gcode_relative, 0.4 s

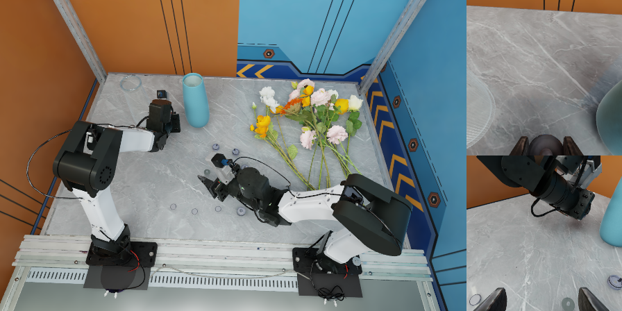R 219 59 137, 56 79 -25, 82 -57 1, 59. L 478 230 60, 82 6 -57, 9 -100 1, 29. Camera -139 -12 837, 51 0 -86, 3 -100 2

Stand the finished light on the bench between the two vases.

T1 G91 G1 X0.0 Y0.0 Z0.0 A0.0 B0.0 C0.0 S59.5
T2 G91 G1 X17.7 Y1.3 Z-14.0 A0.3 B0.3 C0.0 S16.0
